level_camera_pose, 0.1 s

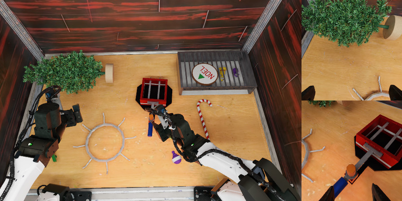R 20 807 319, -52 55 65, 78 0 63, 50. L -341 706 330, -15 58 80, 98 0 18, 91. Camera 924, -1 89 46, 100 2 0
R505702330448555565578500563050 L415677333485558580598500518091

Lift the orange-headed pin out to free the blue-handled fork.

R502704332448554566578500563050
